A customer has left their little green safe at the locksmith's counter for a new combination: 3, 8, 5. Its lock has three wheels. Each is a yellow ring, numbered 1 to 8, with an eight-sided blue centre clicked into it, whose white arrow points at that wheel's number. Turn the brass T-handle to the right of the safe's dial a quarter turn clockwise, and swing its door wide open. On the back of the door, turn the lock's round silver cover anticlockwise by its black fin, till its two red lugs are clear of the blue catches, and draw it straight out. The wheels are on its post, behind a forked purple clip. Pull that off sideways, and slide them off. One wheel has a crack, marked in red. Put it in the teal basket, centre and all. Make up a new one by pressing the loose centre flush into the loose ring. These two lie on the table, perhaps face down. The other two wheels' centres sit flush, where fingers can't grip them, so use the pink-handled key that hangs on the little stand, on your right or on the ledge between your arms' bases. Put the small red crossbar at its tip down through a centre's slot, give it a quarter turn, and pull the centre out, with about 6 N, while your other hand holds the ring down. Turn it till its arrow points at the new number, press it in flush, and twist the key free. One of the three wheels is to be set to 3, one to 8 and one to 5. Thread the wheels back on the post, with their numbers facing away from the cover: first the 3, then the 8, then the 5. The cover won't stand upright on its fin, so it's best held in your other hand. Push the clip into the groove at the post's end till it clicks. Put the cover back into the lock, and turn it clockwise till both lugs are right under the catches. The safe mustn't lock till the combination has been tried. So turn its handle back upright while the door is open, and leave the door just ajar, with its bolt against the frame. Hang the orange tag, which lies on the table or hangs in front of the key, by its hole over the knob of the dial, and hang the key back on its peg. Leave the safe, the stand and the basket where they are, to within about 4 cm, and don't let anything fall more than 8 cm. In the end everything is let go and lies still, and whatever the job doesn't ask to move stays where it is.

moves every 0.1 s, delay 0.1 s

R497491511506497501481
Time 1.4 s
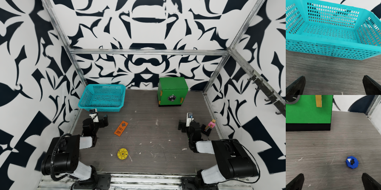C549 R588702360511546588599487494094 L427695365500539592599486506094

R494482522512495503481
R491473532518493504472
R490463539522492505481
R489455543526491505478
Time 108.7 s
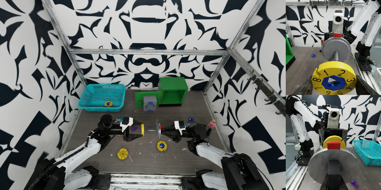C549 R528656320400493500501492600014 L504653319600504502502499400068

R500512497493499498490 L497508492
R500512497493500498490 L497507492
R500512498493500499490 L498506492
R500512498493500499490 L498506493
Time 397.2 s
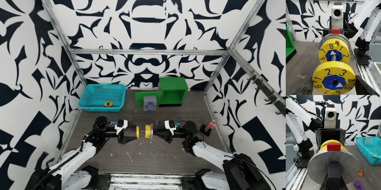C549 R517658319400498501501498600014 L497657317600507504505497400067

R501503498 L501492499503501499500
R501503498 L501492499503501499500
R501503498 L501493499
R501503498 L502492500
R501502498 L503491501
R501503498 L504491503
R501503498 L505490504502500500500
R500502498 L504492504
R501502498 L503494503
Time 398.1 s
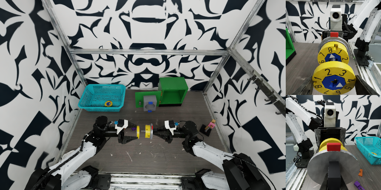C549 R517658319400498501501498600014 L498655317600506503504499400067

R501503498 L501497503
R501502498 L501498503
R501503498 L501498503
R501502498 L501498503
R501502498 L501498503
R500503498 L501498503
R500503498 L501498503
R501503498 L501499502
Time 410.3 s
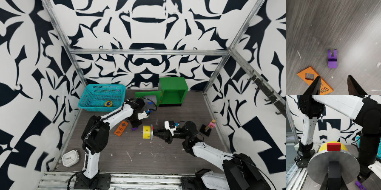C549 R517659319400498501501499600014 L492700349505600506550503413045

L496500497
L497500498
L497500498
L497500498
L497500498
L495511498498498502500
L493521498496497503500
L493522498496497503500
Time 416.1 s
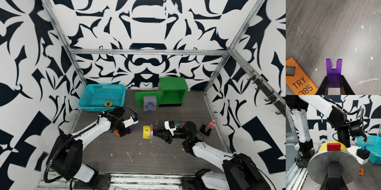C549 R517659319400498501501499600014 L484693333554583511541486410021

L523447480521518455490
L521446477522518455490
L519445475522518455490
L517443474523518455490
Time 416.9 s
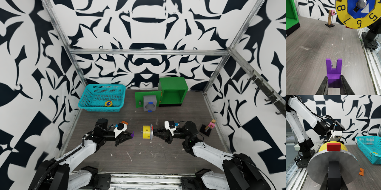C549 R517659319400498501501499600014 L489677320597520511514488402021

L523459488515510485490
L525467490512509490490
L524478494509506494490
L524484498507504496490
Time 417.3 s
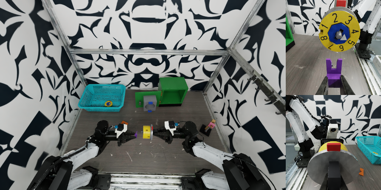C549 R517659319400498501501499600014 L496670317600509503504493400021

L517484501508502496490
L510482504509500496490
L504483504508499496490
L503483502508500497490
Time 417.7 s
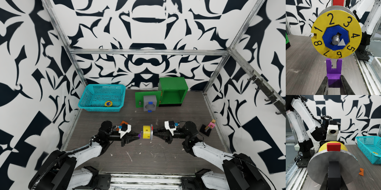C549 R517659319400498501501499600014 L500670317600508503503492400021

L503484501508501497490
L503485500508501497490
L503486500508501497490
L503486500508501497490
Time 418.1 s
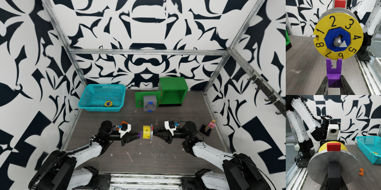C549 R517659319400498501501499600014 L500670317600508503504493400021

L503486499508501497490
L503486499507502497490
L503486499507502497490
L503486499507502497490
L503486499507502497490
L503486499507502497490
L503487499507502497490
L502490498505501498490
L501493498504501499490
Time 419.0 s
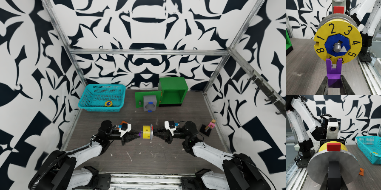C549 R517659319400498501501499600014 L501668318600506503503497400021

L500495498
L500496498
L500497498
L500497498
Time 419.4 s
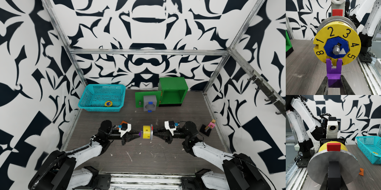C549 R517659319400498501501499600014 L501667317600506503503498400021

L500497498
L500497498
L500497498
L500497498
L500498498
L500499498
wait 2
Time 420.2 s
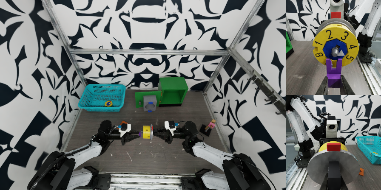C549 R517659319400498501501499600014 L501666317600505503503499400021

hold
L502500499
L504500499500501500490
L505500500
L505499501500501500490
L505500502
L506500503
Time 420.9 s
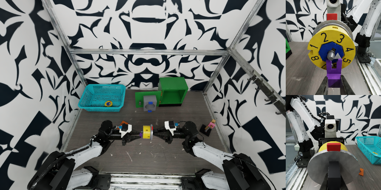C549 R517659319400498501501498600014 L502666316600505501501500400021

L505501503
L503501504
L502502505
L501502505
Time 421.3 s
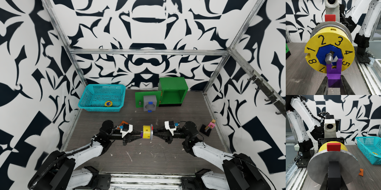C549 R517659319400498501501498600014 L503665316600505499499500400021

L501502505
L501502505
L501502505
L501502505
L501502504
L500501503
L500501502
hold
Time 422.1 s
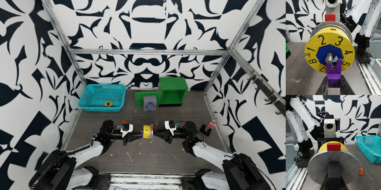C549 R518659319400498501501499600014 L503666316600505500500500400021

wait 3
L500501503
L501500505
L501500505
L501500504
R499500497 L500500503
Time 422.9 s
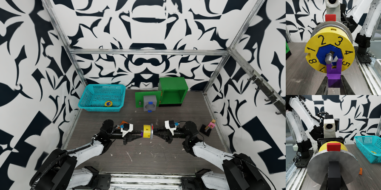C549 R518659320400498503503499600014 L504666317600505500500500400021

R499499497
R499499497
R499500497
R499500497
R499499497
R499499497
R499499497
R499499497
R499499497
R499499497 L499500501500499500490
R499499497 L498500500
R499500497 L498500500
R499499497 L498500501
R499499497 L498500500
R499500497 L498500500
R499499497 L498500500
R499499497 L498500500
R499499497 L498500500
R499500497
R499500497
R499499497
R499500498
R499500498
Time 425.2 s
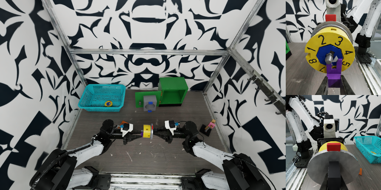C549 R518659320400498502502498600014 L503665317600505500500500400021

hold
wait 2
L499501501500498500490
L498502501
L497503501
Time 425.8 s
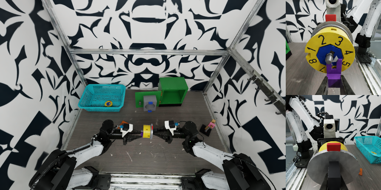C549 R517659319400498502502498600014 L503665317600505501501501400021

L496503500499498500490
L497503500
R502500503 L498502499
R502500504
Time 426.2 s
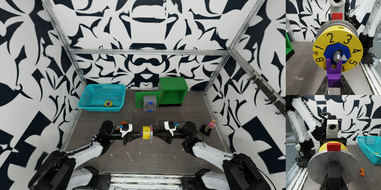C549 R517659318400498499499498600014 L503666317600505504504501400021

R501500504 L499501498
R501500503 L499501498
R501500503 L499501498
R502500504 L499501498
R502500504 L499501498
R501500504
R501500503
R501500503
R502500504
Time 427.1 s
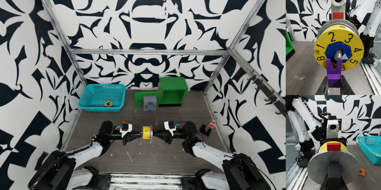C549 R517659318400498499499499600014 L502666317600505504504500400021

R502500504
R501500504
R501500503
R501500503
R502500504
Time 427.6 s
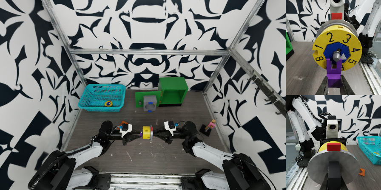C549 R517659318400498499499499600014 L502666317600505503503500400021

R502500504
R501500504
R501500503
R501500503
R502500504
R502500504
R501500504
R501499503
R501500503
R502499504
R502499504
R501499503
R501499503 L501500500
R501499503 L503499499
R502499504 L503498499501501500490
R502499504 L504497499
R502499504 L503495500
R501499503 L504493500502500499490
R501499503 L504491500503500499490
R501499503 L504489501504500499490
R501499502 L503489501504500499490
R501499502 L503490502503500499490
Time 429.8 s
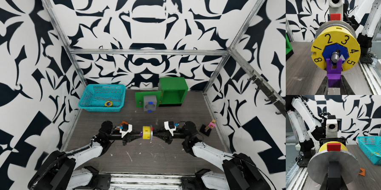C549 R517659318400498499499499600014 L502666317600505503503501400021

R501499502 L503491502503500499490
R501499502 L503492502
R501499502 L504492502503500499490
R501499502 L503492502
L503492502
L504492502
L504492502
L503492502
L503492502503500499490
L503492502
L503492502503500499490
L503492502
L503492502
L503494502
